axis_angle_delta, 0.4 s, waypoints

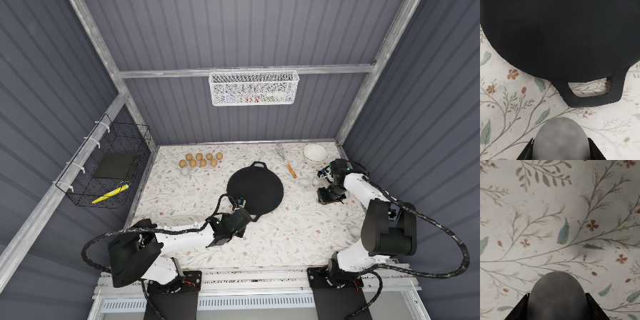R 296 -335 76, 15 3 -99, 17 -99 0, 43. L 216 62 65, 58 -22 -79, -37 -93 -1, 41. Camera -132 45 890, 64 0 -77, -2 -100 -2

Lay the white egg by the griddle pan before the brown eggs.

right position: -5.1 15.9 0.7; rotation: 0.11 0.02 -0.99 17.9; gripper: 4.0
left position: 12.1 9.3 0.4; rotation: -0.04 -0.02 1.00 7.0; gripper: 3.7
